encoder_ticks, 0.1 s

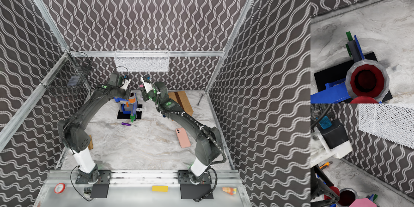R joints 35 97 84 2 -6 -1, 436 17 350, 75 64 -19, 65 -76 0, 22. L joints -21 106 106 -49 0 -1, 467 124 256, 61 -23 -76, -35 -94 1, 31. Camera -105 -61 883, 62 0 -79, 0 -100 1
2443,3147,3007,2069,1982,2034,22,1807,3258,3258,1494,2053,2039,31

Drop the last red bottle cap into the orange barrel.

2443,3147,3007,2069,1982,2034,11,1805,3252,3251,1542,2056,2046,25
